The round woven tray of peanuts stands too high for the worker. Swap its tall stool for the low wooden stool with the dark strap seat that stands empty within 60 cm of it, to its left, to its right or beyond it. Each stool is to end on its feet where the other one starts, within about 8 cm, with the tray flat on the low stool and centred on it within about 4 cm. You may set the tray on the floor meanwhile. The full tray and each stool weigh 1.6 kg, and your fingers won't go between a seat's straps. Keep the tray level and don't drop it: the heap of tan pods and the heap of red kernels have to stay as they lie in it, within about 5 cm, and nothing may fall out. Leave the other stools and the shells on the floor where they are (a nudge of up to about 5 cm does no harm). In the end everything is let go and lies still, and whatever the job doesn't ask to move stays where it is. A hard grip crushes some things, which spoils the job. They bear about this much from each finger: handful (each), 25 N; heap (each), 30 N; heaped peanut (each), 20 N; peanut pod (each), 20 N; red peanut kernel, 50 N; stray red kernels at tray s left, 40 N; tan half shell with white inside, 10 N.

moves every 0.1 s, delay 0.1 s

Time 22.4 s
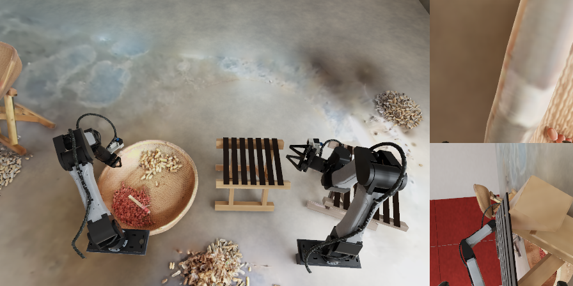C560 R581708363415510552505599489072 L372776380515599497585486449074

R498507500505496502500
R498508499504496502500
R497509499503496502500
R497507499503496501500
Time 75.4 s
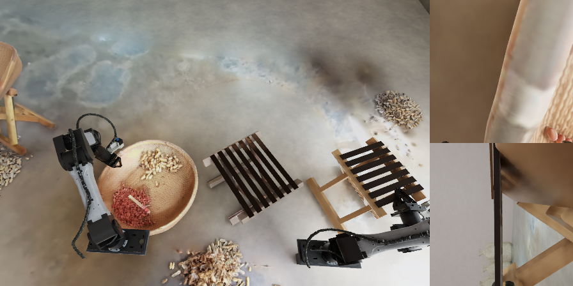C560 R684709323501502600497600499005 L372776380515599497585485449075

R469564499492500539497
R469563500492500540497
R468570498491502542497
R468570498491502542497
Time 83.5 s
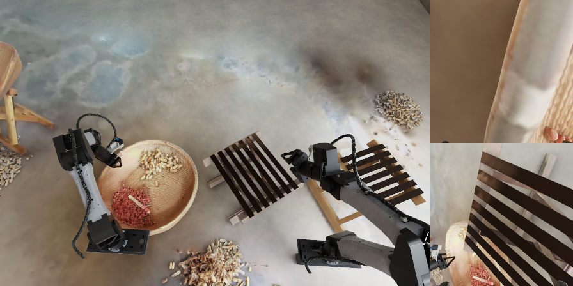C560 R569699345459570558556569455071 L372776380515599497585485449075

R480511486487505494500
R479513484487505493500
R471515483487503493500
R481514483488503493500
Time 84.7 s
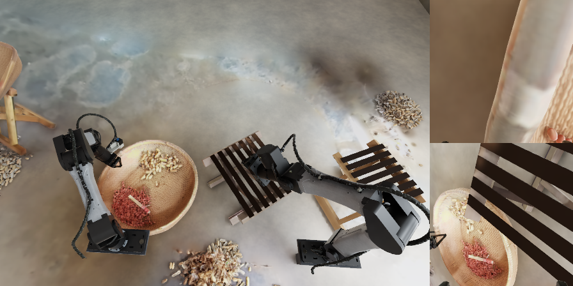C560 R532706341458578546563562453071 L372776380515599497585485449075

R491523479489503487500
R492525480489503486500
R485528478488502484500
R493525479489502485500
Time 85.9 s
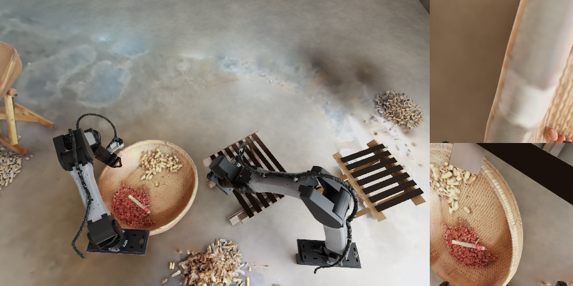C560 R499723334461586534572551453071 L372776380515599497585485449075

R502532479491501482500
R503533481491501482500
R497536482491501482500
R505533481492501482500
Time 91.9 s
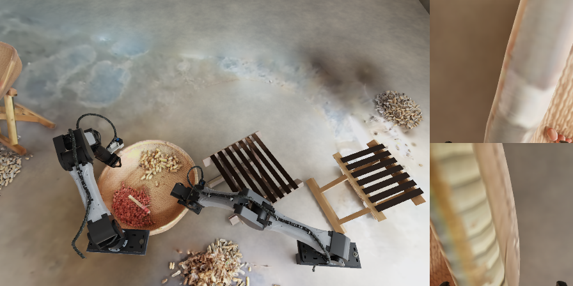C560 R472780325480596517586526456071 L372776380515599497585485449071

R495499504 L499495500
R497498503500500502460 L499495501500500500460
R499499502500500501460 L499495501500500500460
R500499501500500501460 L499495501500500500460
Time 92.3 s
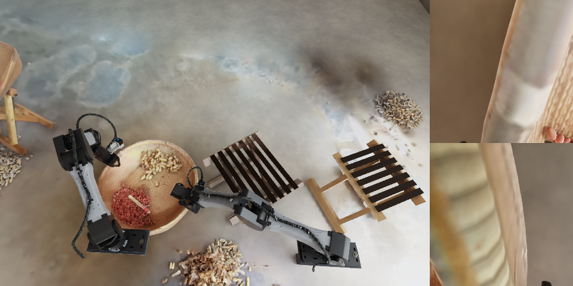C560 R471780325477596517586528456031 L373776380516599496585485449031

R500500500500500500469 L498495502501500501469
R501500500499500500479 L499495502501500500478
R501499500500497499490 L500496502500499501482
R500499499501494499490 L501496505501500501483
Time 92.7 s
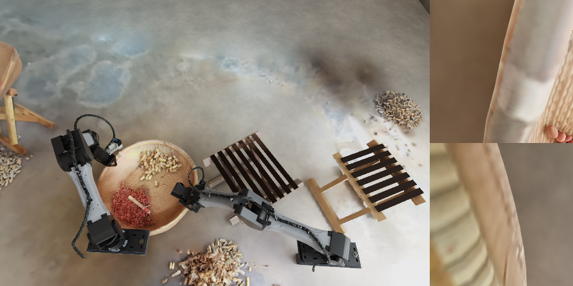C560 R471780326477596517583529452011 L371776379516599496584484449019

R500499499501494499490 L501496505501500501483
R500489501502494499490 L499488508
R499479503503495499490 L498481510503500501490
R498469505504495499490 L496469513504500501490
R495458508505495499490 L495460516505500502490
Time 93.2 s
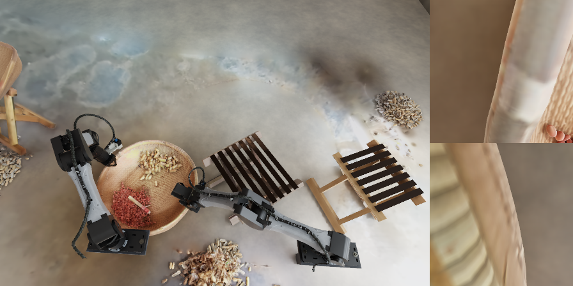C560 R471780326477596517583529452011 L371775378517598496585483449018

R494443509505495499490 L494447516505500502490
R494427508505494499490 L494436517505500502490
R493429503504494498490 L494442514504501502490
R494415502503494498490 L495431513503501502490
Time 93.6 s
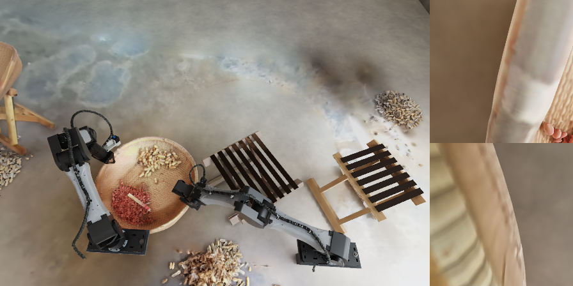C560 R471774330476595520583531453011 L371765380518598498585484450017

R495429499502495498490 L495447511503501502490
R497417499501494498490 L496437510
R497428498501494498490 L498447509
R499414501501494498490 L499432511502500503490
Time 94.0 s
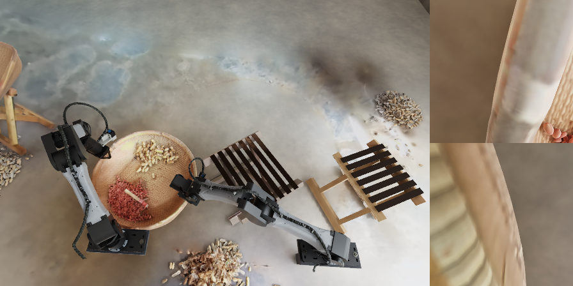C560 R471764331477595520583530454011 L370756381519598499585483451017

R498424500501495499490 L499440512502501503490
R500410502501494499490 L500425513502500503490
R500421499501495500490 L501437512502501503490
R505410501501494499490 L505426512502500503490
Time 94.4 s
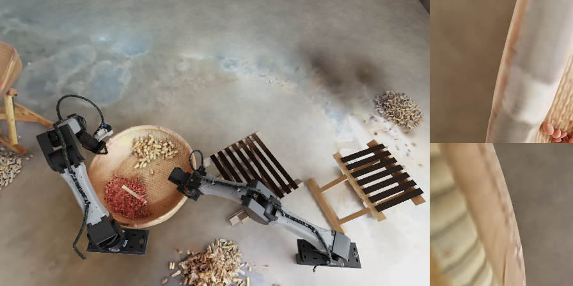C560 R471752334477595520584529455012 L370744382519598499586483452017

R504423498501495500490 L505438511503501503490
R507410500502495500490 L508426511503501503490
R506423497502495500490 L507437511503501503490
R513412499502495500490 L514425511503501503490
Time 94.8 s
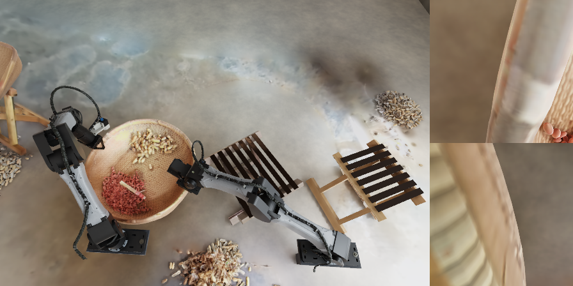C560 R473741336478596519585528456012 L370734383520598498586482453017

R511424497502495500490 L512436509503501504490
R518413499502494500490 L517425508503500504490
R513425497503494501490 L514436507504500504490
R526421497503494501490 L525430506504500504490
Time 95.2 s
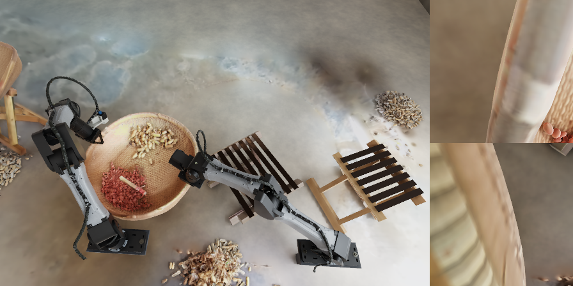C560 R477729338478596518586527457012 L374723384521598498587481455017

R521433495503494501490 L521441505504500504490
R532427496503494501490 L531435504504500505490
R535434498504493502490 L534439503505499505490
R540442497504493502490 L537443502505499506490
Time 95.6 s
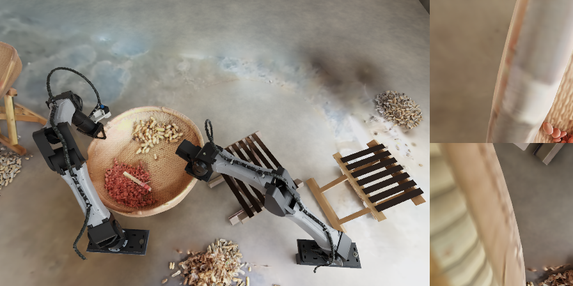C560 R486718340479596517587527458012 L382713384522598497587480456016

R542444496504492502490 L540448500505498505490
R530453495504493502490 L528458500505499505490
R530461494504493502490 L528465499505499506490
R532466494504493502490 L530470499505499506490
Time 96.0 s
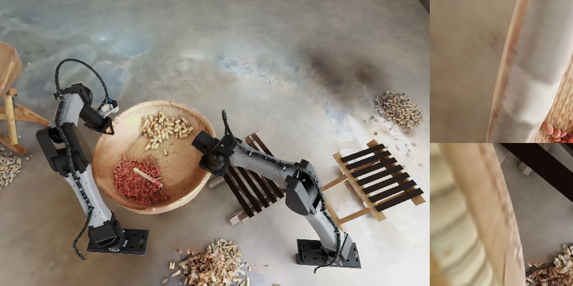C560 R499710341479596517588527460012 L394705383522598498588479458016

R538466493504493502490 L536470498505498506490
R531464495504493502490 L530470501506499506490
R532465497506493502490 L530470502507499506490
R533469497506493502490 L531471502508499506490
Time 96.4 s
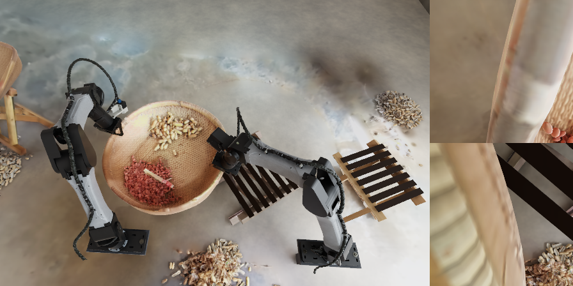C560 R511707341478596515588526461012 L405703381522598497589479460016

R539472495506493502490 L536474501508499506490
R531471496505493502490 L529476503507499506490
R531472497506493502490 L530477504507499506490
R532474497506493502490 L530477504508498506490
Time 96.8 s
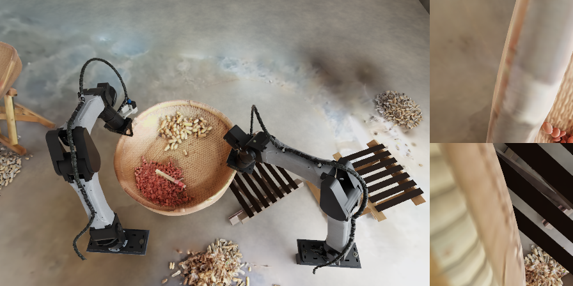C560 R523706341477596515589527463012 L417701379522598497590479462016

R538476496506493502490 L535479502508498506490
R529474497506493502490 L528479502507499506490
R530474498506493501490 L528480504508499506490
R531477499507493501490 L529481504508498506490
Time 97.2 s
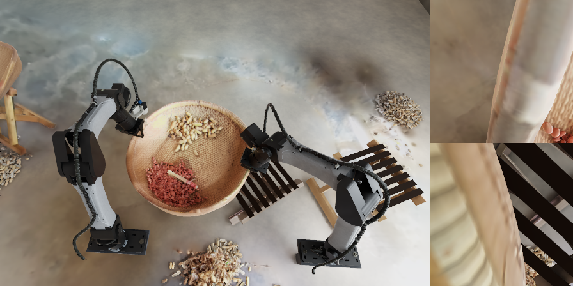C560 R535705341477596514590527465012 L428700377521598497591479463016

R537479498507492502490 L534482503508498506490
R530478497507493501490 L528482504508499506490
R531478499507492501490 L528483505509498506490
R531479500507492501490 L528483504509498506490
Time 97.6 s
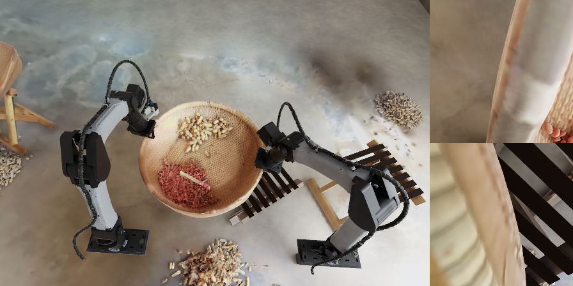C560 R548705341476596513590527466012 L440700375521598497591479465016

R536481500507492502490 L533484503509498506490
R529480499507493501490 L526485504508498506490
R529479500508493501490 L526486505509498505490
R530480501508492501490 L527486505509498506490
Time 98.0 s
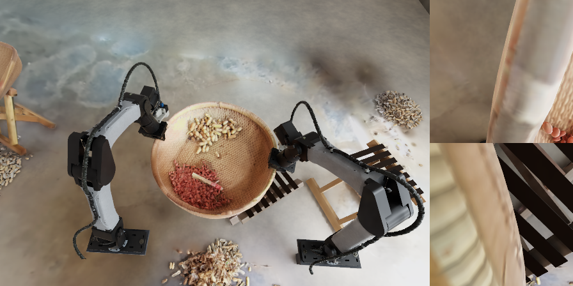C560 R560705341475596513591528468012 L452700372521598497592480467016

R536481502508492501490 L533487504508498506490
R529480502508492501490 L526487506509498506490
R529480502508493501490 L527487508509498506490
R530481503508493501490 L529488510509499506490
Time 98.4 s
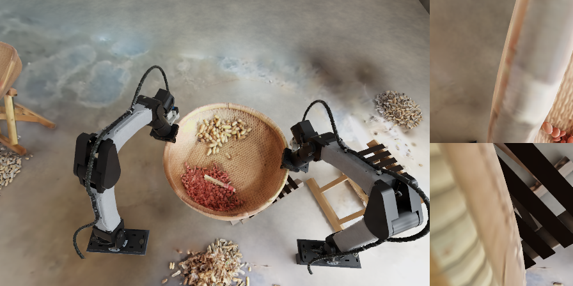C560 R572706341474596512591528471011 L463700369520598498593480470016

R536483503508493501490 L534489510509498506490
R529482502508494501490 L528491512508499505490
R530484501507494500490 L529497512507500505490
R532486500506494500490 L531501511507500505490
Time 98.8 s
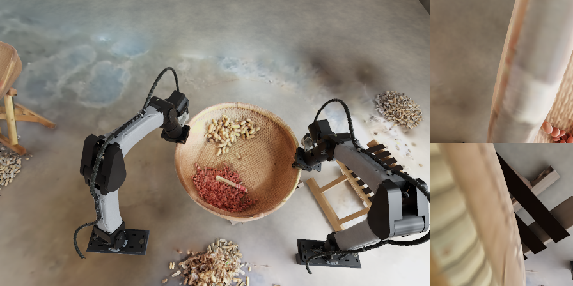C560 R583706342472595513592530474011 L473697367519598500594482472016

R538488500506494500490 L536502510507499506490
R527487500506494499490 L525502511507499506490
R525491501506494500490 L524505512506499506490
R526495503506494500490 L524508512506499506490
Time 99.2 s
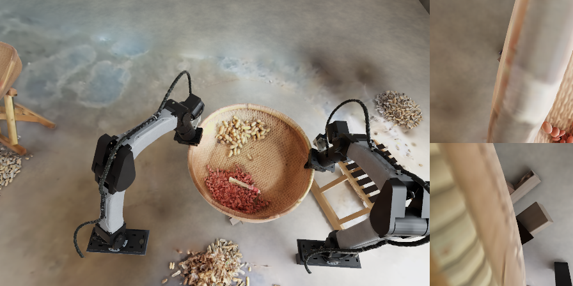C560 R595707342472595513592530475011 L485699365520598501594481473016

R521496503505493500490 L520508513507499506490
R514503504505493500491 L512516513506499507490
R505508505505494500491 L504521515506499506490
R499512504505494500491 L499524516506500507490
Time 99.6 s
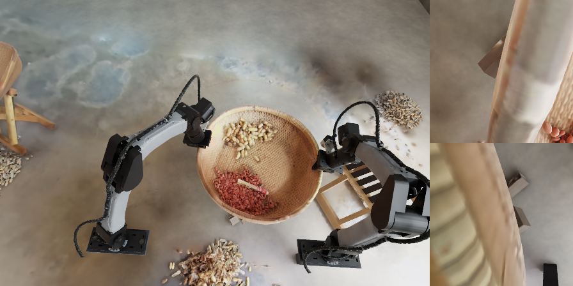C560 R602710341471595512592531476011 L492702364519598500595481474016

R498511504505494499491 L497527515506500506490
R498504505505495499491 L496522516506500506490
R498500503505495498491 L496520514505500505490
R498497501504495498491 L496518513504500505490
